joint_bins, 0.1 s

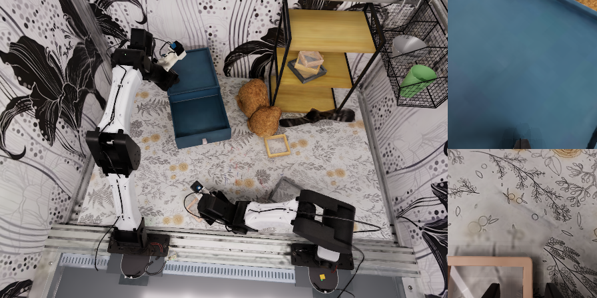R joints 75 106 50 7 16 18, 155 102 24, 42 54 -73, 79 -62 0, 32. L joints -1 125 134 -69 26 32, 520 223 238, 45 -42 -79, -67 -75 1, 0. Camera -87 18 922, 45 3 -89, 6 -100 0

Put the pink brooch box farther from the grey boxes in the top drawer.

128 128 128 128 128 128 0 128 128 128 128 128 128 0
